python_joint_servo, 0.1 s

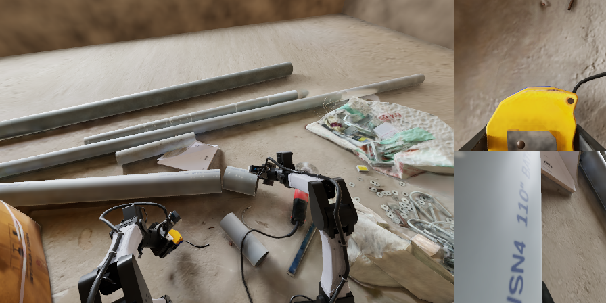R joints 5 126 82 0 -34 -67, 537 -106 75, 55 62 -56, 81 -25 53, 12. L joints 22 83 44 -44 26 69, 253 277 61, 27 -35 -90, -75 -66 3, 70. Camera -65 41 861, 70 -1 -72, -6 -100 -4
right.servo_j([0.090, 2.192, 1.424, 0.008, -0.588, -1.171])
right.gripper.move(0.012)
left.servo_j([0.385, 1.448, 0.764, -0.771, 0.446, 1.209])
left.gripper.move(0.070)

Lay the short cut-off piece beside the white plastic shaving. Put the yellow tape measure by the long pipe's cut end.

right.servo_j([0.083, 2.053, 1.282, 0.071, -0.464, -1.074])
right.gripper.move(0.000)
left.servo_j([0.315, 1.355, 0.852, -0.842, 0.404, 1.013])
left.gripper.move(0.029)
